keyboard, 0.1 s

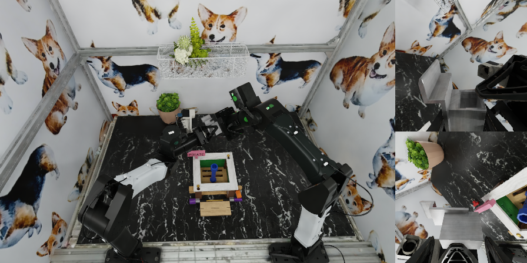R 65 582 507, -56 74 37, 42 64 -64, 63. L 50 598 518, 83 -1 56, 35 -77 -53, 39. Camera 891, -1 76 64, 100 1 0

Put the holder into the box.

R> f1 L> x39
